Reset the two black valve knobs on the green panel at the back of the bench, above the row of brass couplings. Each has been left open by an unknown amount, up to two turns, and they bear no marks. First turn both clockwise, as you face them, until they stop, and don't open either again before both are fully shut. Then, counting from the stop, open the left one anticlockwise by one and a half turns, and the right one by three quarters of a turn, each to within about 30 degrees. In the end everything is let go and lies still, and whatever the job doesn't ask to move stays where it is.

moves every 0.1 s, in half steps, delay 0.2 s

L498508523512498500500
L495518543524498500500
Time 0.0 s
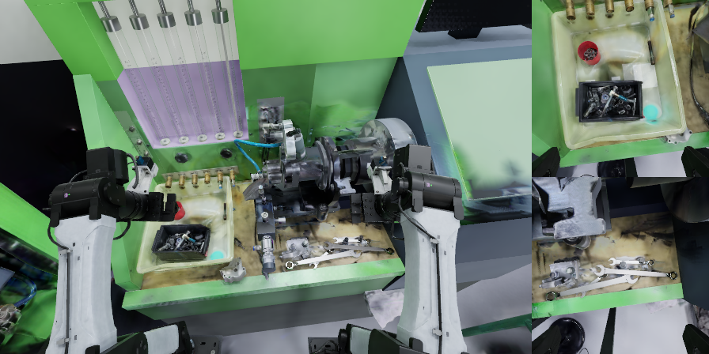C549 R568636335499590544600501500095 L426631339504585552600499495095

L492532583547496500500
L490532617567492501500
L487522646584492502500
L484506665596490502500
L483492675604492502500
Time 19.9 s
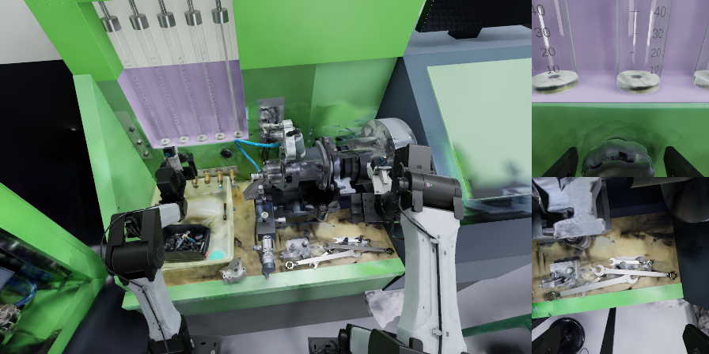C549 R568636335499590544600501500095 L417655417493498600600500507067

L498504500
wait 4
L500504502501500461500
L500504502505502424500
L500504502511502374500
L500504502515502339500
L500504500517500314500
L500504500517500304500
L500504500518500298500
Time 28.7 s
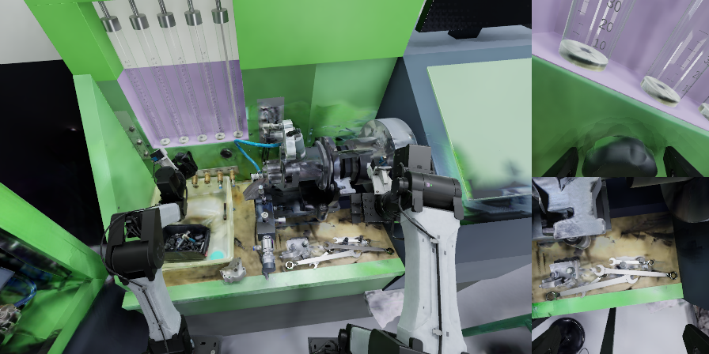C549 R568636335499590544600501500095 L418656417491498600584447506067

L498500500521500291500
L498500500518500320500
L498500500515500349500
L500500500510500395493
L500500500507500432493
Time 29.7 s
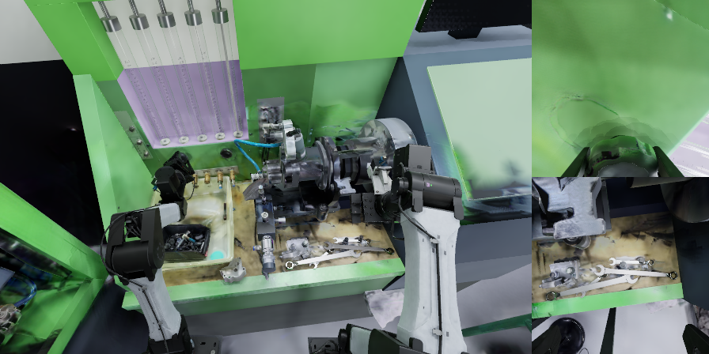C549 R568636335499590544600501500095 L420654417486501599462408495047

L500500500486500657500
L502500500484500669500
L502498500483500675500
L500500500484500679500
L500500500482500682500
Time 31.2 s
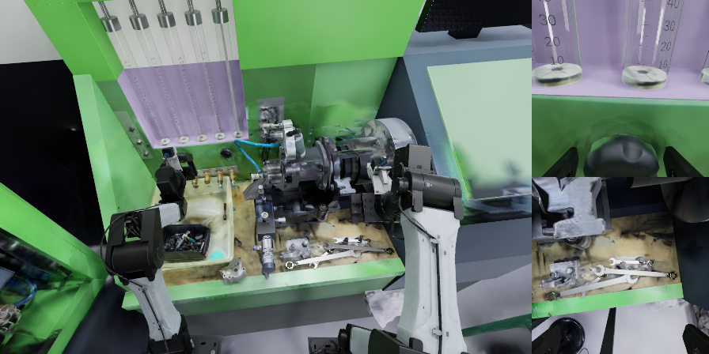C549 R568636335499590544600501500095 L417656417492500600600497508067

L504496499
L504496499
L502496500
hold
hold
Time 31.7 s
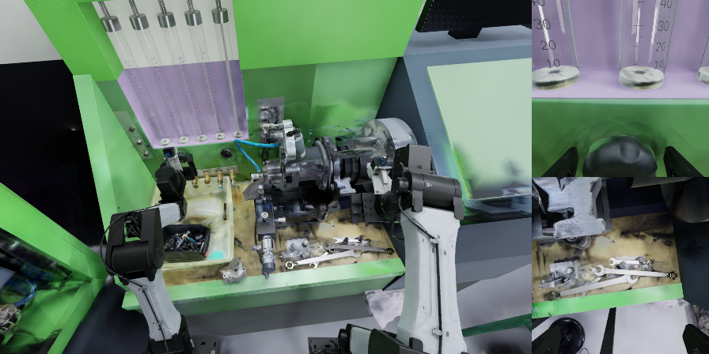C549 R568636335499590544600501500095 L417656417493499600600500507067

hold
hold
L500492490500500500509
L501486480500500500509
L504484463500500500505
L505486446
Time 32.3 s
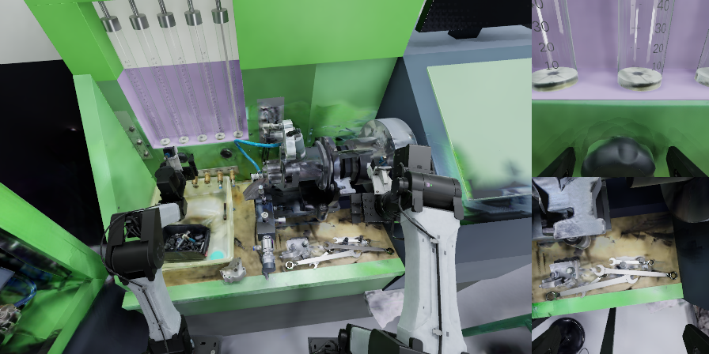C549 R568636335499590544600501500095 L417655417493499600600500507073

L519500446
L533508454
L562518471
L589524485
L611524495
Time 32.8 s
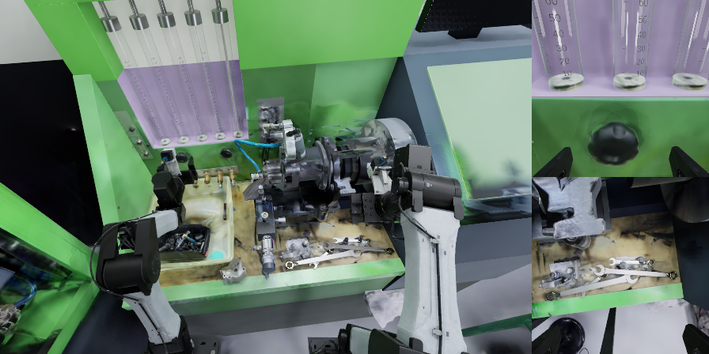C549 R568636335499590544600501500095 L421652409495498600600500505076

L614522501498492500500
L608524504498488500500
L601528511496486501500
L576532519494484501500
L557532523494484501500
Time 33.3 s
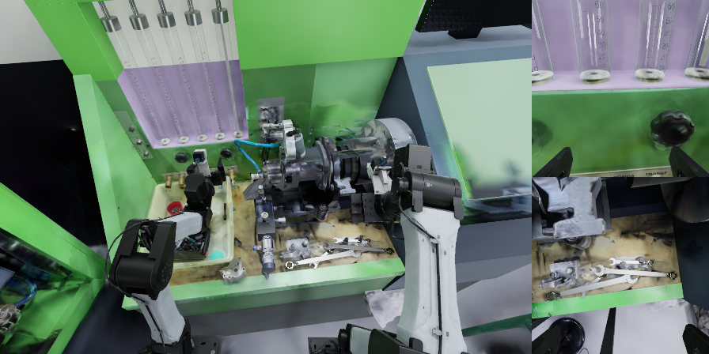C549 R568636335499590544600501500095 L448652408500496600600500500076

L527534526494484501500
L511538531492486501500
L494540538490488502500
L489540544490490502500
L487538543489492504500
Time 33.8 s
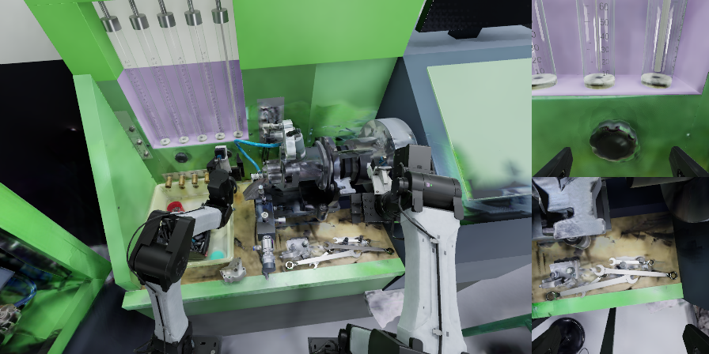C549 R568636335499590544600501500095 L461651413497494600600499503076

L487538541487494504500
L485540531487494504500
L488540522487496504500
L490546514487496504500
L492548512487496504500
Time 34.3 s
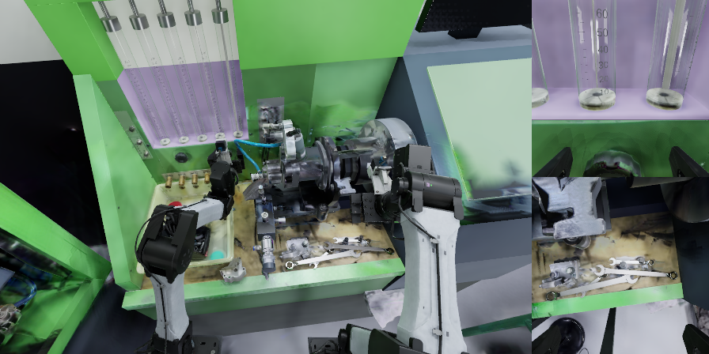C549 R568636335499590544600501500095 L461649419495492600600499505076

L491548510487496504500
L491546510486496502500
L491544508486496502500
L491544508488496502500
L493538507490496502500
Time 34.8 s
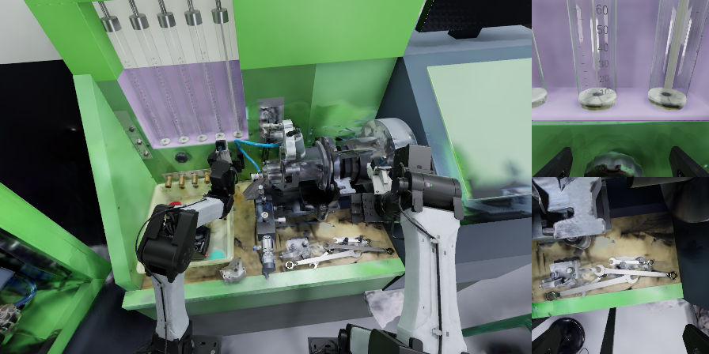C549 R568636335499590544600501500095 L460650420495494600600499505076

L495528505492498501500
L496510501
L498496500
L498492500
L500490500
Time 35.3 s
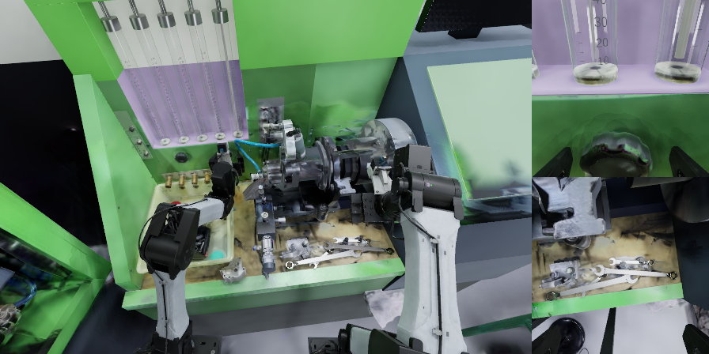C549 R568636335499590544600501500095 L460656421494500600600501506076

L500494498
L500494498
L500494498
L500494498
L500494498
L500496498
L500496498
L500494500506500462492
L500496502509500423492
L500496502515500374495
L500496502517498341500
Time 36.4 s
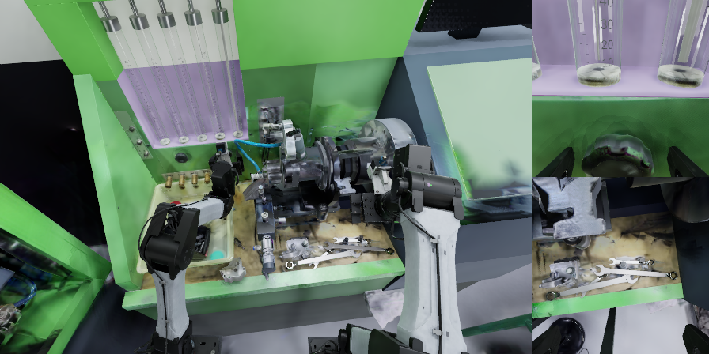C549 R568636335499590544600501500095 L460656421494499600600493506071

L500496502520498318500
L500498502519500306500
L500498502520500300500
L502498502522500295500
L502498502519500326500
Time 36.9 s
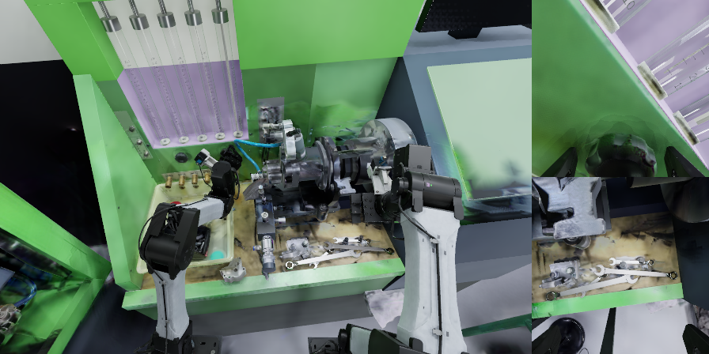C549 R568636335499590544600501500095 L461656421489498599552415504068

L502498502516500357500
L502498502511500401491
L502498502507500436491
L502498502503500471480
L502498502501500496484
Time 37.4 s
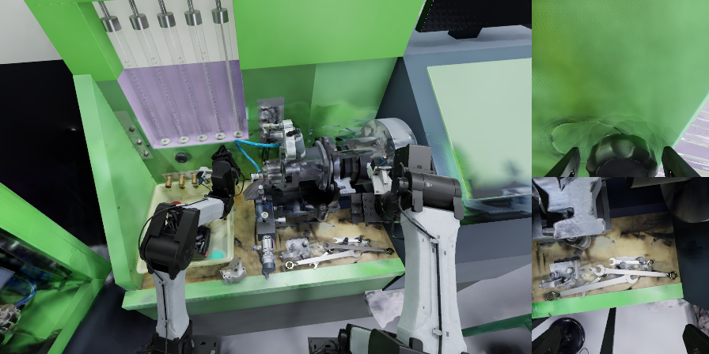C549 R568636335499590544600501500095 L462654421487500599467406496062

L502500502496500549492
L504500501491502599500
L504500501487502638500
L504500501485502659500
L504500501484502669500
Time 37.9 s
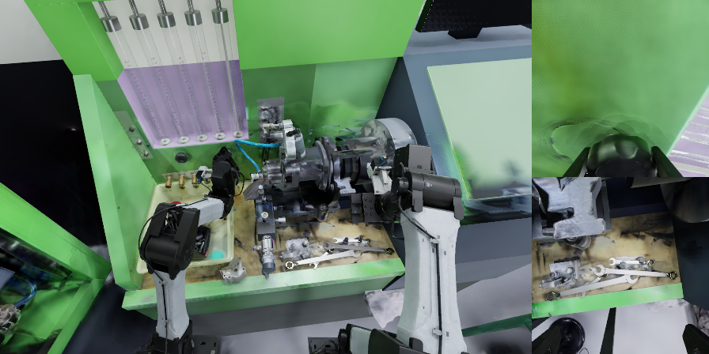C549 R568636335499590544600501500095 L462654421487500599482402497046

L504498501483502673500
L504498501483502675500
L504500501484502677500
L504498501485502659500
L504498501488502640500
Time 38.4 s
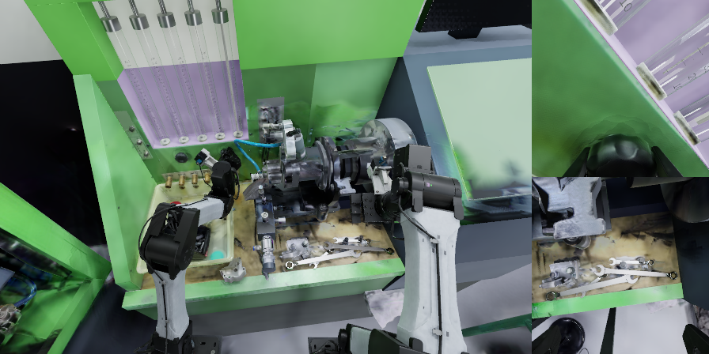C549 R568636335499590544600501500095 L460656421490498599571429506046

L504498501491502603500
L504498501492502574500
L504498501496502547522
L504498501497502531522
L504498501499502518512
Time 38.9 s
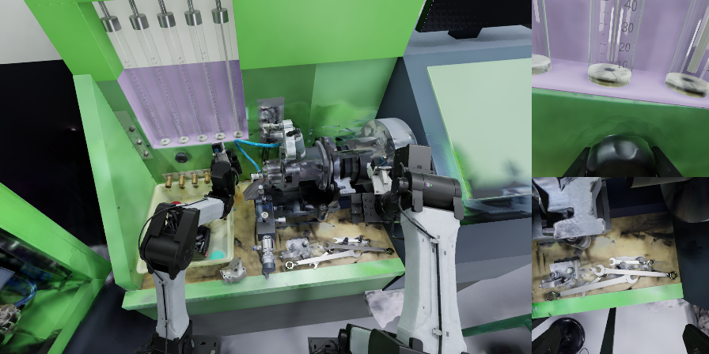C549 R568636335499590544600501500095 L459656421492499600599490508051

L504498501500502512500
L504498501499502508500
L504498501501502506500
L504498501
L504498501
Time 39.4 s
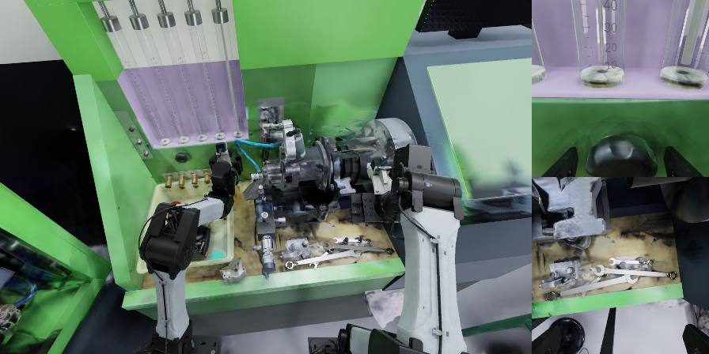C549 R568636335499590544600501500095 L459656421492499600600499508067

hold
hold
hold
hold
hold
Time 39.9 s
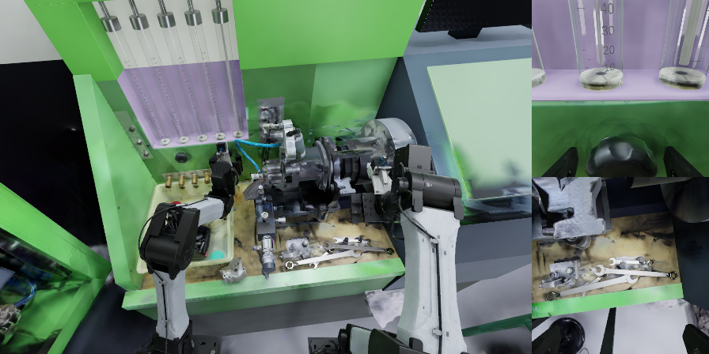C549 R568636335499590544600501500095 L459655421492498600600501508067

hold
L500504502501502461500
L500504502505502424500
L502506502511502374500
L502508500513502339500
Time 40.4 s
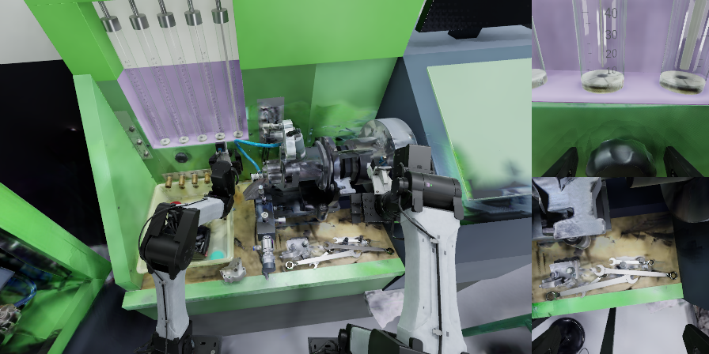C549 R568636335499590544600501500095 L459655421492498600600494507067

L500508500515502315500
L500508500517502304500
L500508500518502298500
L502508500519502292500
L502508500516502321500
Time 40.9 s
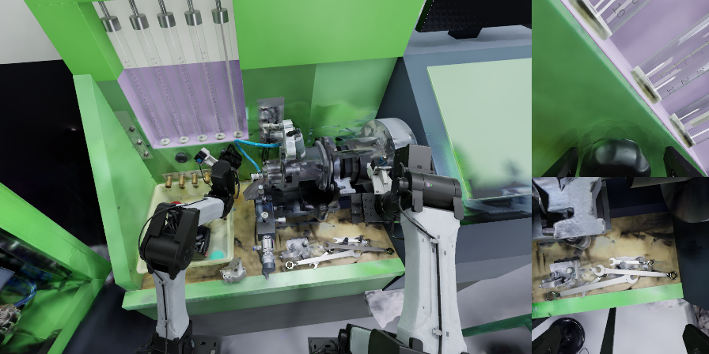C549 R568636335499590544600501500095 L461654421489497599554416503067

L502510500513502350500
L500510500508500393492
L500510500504500430492
L498510500501500467480
L498510500497500492484
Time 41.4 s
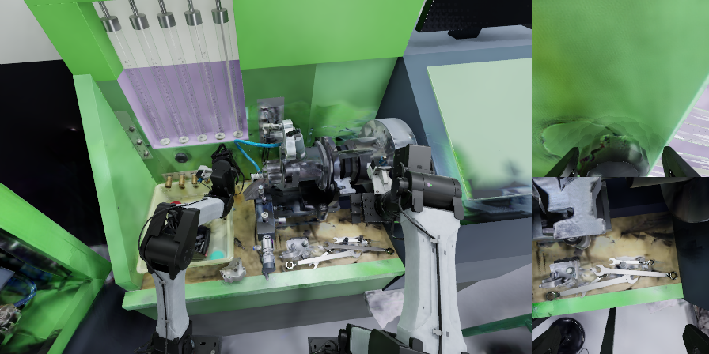C549 R568636335499590544600501500095 L462653422486499599468405494062

L498506500494500548492
L500500500490500595500
L500500498486498634500
L498500498486498657500
L498500498484498667500
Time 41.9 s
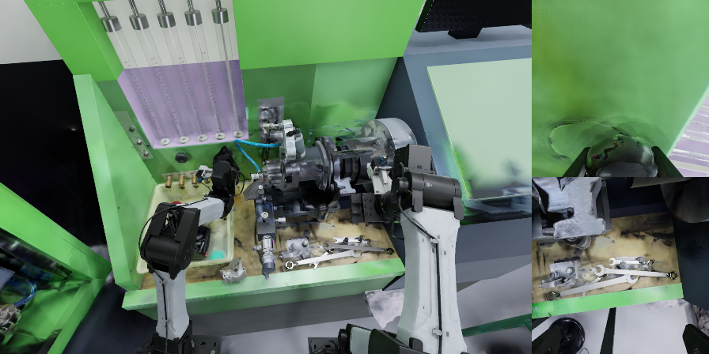C549 R568636335499590544600501500095 L462654422488499599483402497046

L494498499485498675500
L496496499486498677500
L494494499486498681500
L494492499489498662500
L494488499492498641500
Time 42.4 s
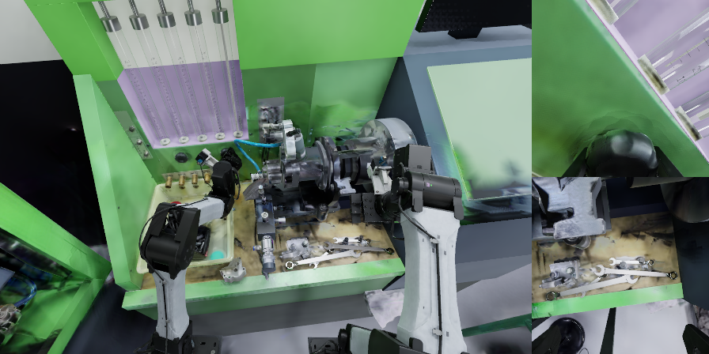C549 R568636335499590544600501500095 L461657421492500600570429505046

L496486499496500606500
L498486498499500575500
L500488498500500549521
L502488498501502532521
L502492498501500518512
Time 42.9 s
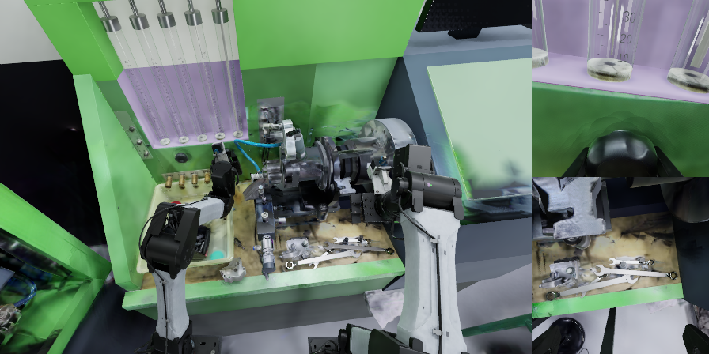C549 R568636335499590544600501500095 L459657421492500600599489508051

L500496498500500510500
hold
hold
hold
hold
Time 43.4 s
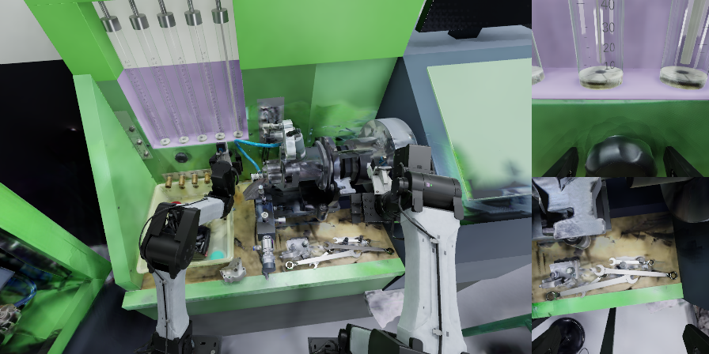C549 R568636335499590544600501500095 L459656421493499600600500507067

L500498498501500492476
L500498498501500484476
L500498498507500432488
L500498498513502384500
L500498498516500345500
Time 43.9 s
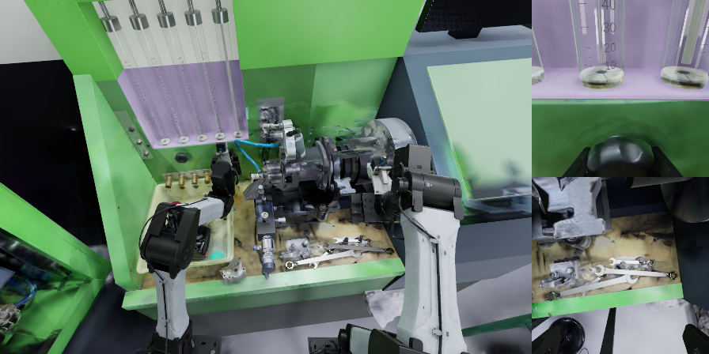C549 R568636335499590544600501500095 L459656421492499600600497508046

L502498498517500325500
L502498498519500314500
L498498498518500310500
L496498499515500329500
L496498499515498349500
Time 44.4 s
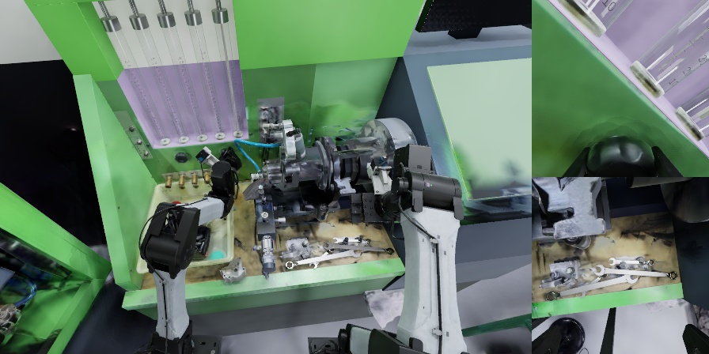C549 R568636335499590544600501500095 L461656422490498599562422505046

L498498498511498388500
L500498498507498422500
L498500498504498451521
L498500498503500469521
L496500499497498519512
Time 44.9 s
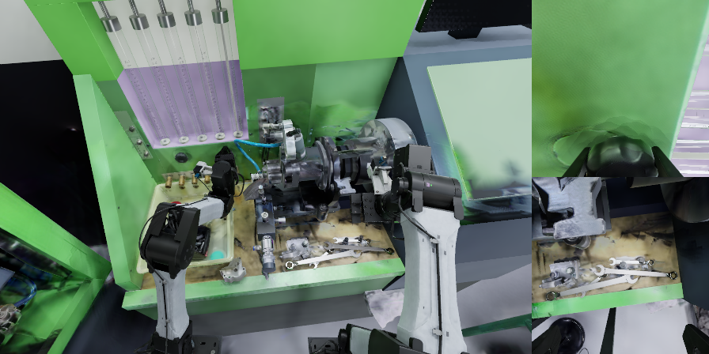C549 R568636335499590544600501500095 L462655422487499599496400498050

L496498499495498564500
L498500498487498628500
L498500498483498675500
L498500498479498709500
L496500499478498727500
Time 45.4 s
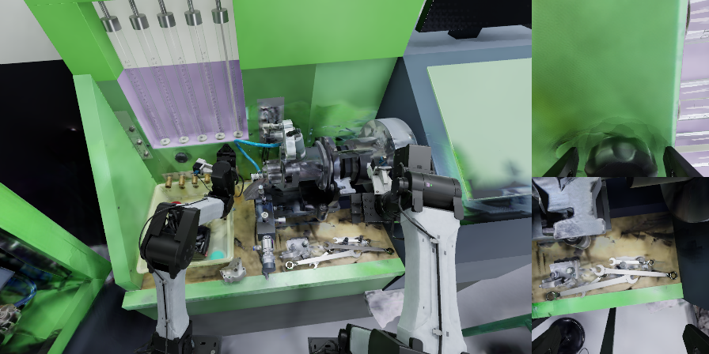C549 R568636335499590544600501500095 L461655422488498599524403501066

L496500499481498696500
L496500499484498667500
L498500498488500620493
L498500498491500577493
L498500498496498535479
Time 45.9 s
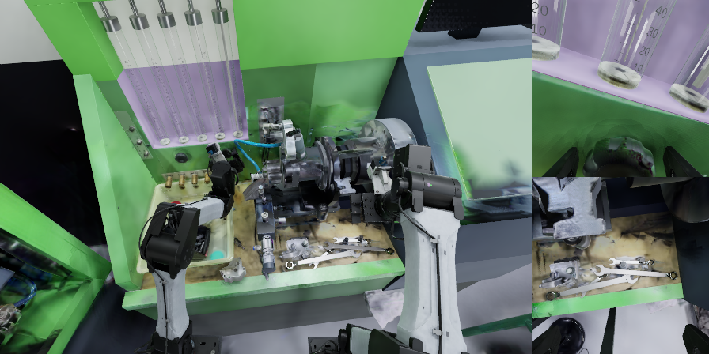C549 R568636335499590544600501500095 L460656422493498600596474507065

L500500498499500508483
L500500498505500446491
L500500498510500393500
L500500498513500350500
L500500498515500327500
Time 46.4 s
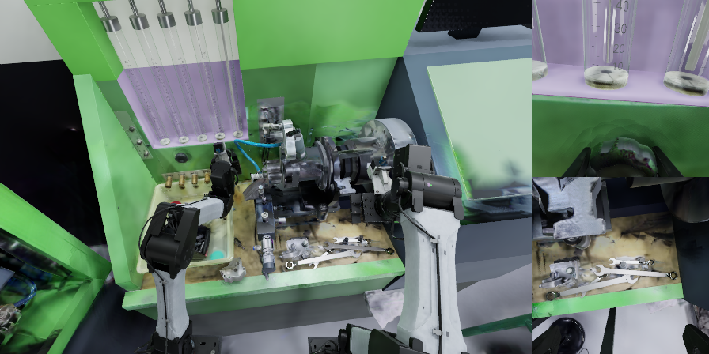C549 R568636335499590544600501500095 L459656422492498600599486507046

L498500498517500316507
L498500498518500310500
L498500498516498331500
L498500498513498352500
L496500499509498389500
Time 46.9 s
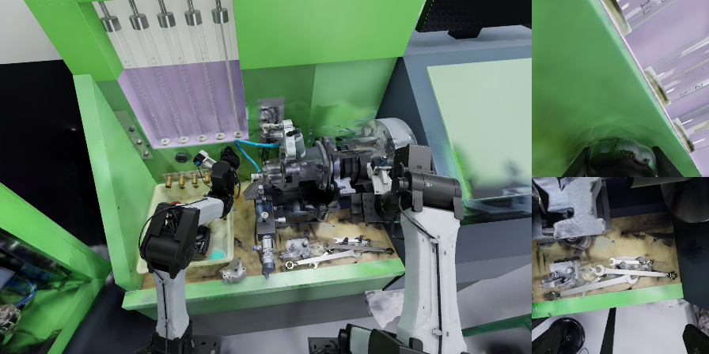C549 R568636335499590544600501500095 L461655422489498599545411503047

L498500498507498422500
L498500498504498451521
L498500498502498467521
L498498498499498518512
L498500498494498562500
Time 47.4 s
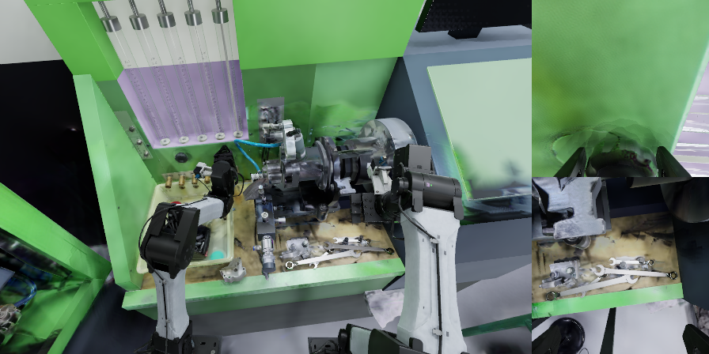C549 R568636335499590544600501500095 L461655422488499599491400498061

L498498498487498628500
L498500498483498675500
L498500498481498710500
L498500498478498727500
L498500498481498698500
